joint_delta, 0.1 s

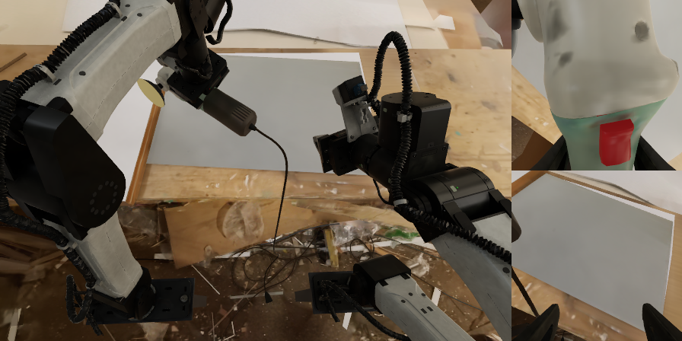R joints 13 45 41 -32 0 -9, 271 -168 199, 78 19 -60, 31 -94 11, 76. L joints -22 110 108 -74 -6 -73, 394 92 179, 26 0 -97, 76 -62 21, 56. Camera -11 6 608, 45 -4 -89, -4 -100 2

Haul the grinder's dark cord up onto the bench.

R636478433649658562491 L547460547484478460459
